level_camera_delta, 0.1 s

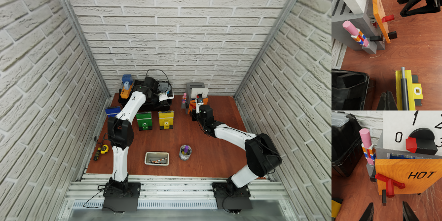R 208 706 565, -12 43 89, 99 -4 16, 36. L 8 664 584, 69 69 23, 8 25 -97, 0. Camera 885, 1 78 62, 100 -1 0

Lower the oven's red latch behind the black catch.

R504512499503495499501 L500500500500500500500
